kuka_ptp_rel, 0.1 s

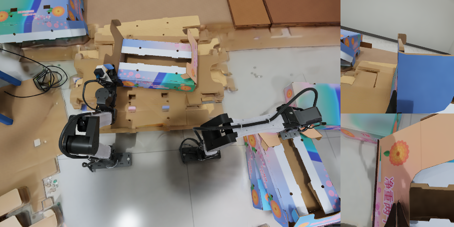R joints -83 80 74 -52 -1 1, 48 -579 222, 9 -53 -84, -99 -13 -3, 0. L joints -8 86 23 71 -2 -15, 406 179 234, 99 -10 13, -14 -96 26, 3. Camera -151 -29 1017, 36 -6 -93, -8 -100 3

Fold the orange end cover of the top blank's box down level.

R: PTP_REL {A1 -0.17, A2 -0.02, A3 -0.61, A4 0.58, A5 -0.02, A6 0.00}
L: GRIP(0.0)
